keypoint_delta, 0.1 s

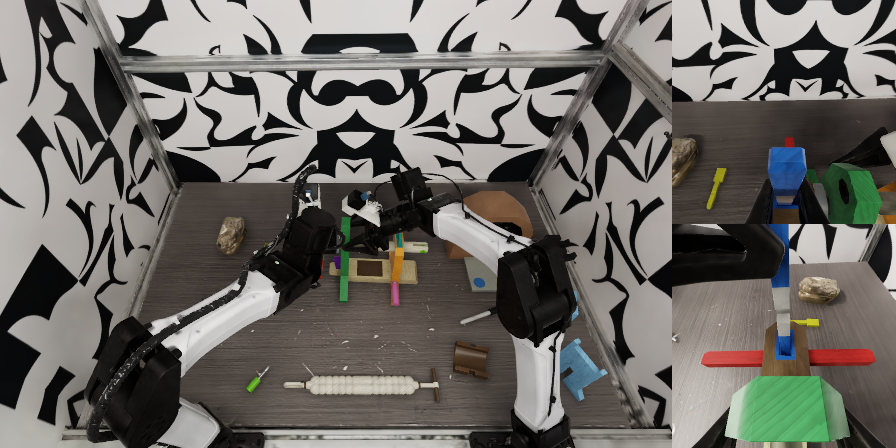R 26 710 543, -86 50 4, 5 0 100, 64. L -48 635 531, 4 38 92, 100 -1 -4, 16. Camera 882, 0 78 63, 100 0 0

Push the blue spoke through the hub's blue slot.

R498500498501500514499499486 L500512502496504499505503498
